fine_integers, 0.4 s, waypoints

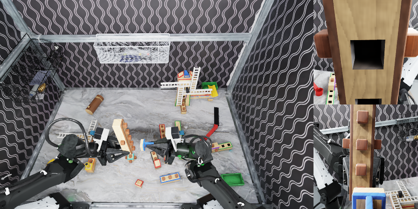R 182 -73 309, 7 98 16, 99 -4 -14, 5. L 173 15 296, -1 -100 10, -99 3 17, 32. Camera -101 -108 914, 62 1 -79, 1 -100 -1
18172,-7326,30921,-11851,-9589,-12245,534,17346,1484,29644,11989,-10238,11142,3174

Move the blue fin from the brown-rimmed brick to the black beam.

17643,-7251,30708,-11859,-9740,-11815,0,17185,1578,29906,12287,-10647,10996,0
